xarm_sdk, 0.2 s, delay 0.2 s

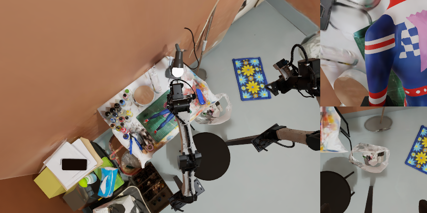R 270 -355 315, 47 1 -88, 0 -100 -1, 94. L 493 93 154, 35 -13 -93, -90 24 -37, 14. Camera 283 312 1185, 21 -13 -97, -53 -85 0
right.set_servo_cartesian([269.8, -354.9, 314.9, -179.2, -28.0, -0.4])
right.set_gripper_position(850)
left.set_servo_cartesian([493.1, 93.4, 154.4, -158.3, -1.7, -105.5])
left.set_gripper_position(130)

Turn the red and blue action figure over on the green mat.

right.set_servo_cartesian([269.7, -354.9, 315.0, -179.2, -28.0, -0.4])
left.set_servo_cartesian([486.9, 96.9, 156.1, -158.9, -4.7, -98.6])
left.set_gripper_position(0)
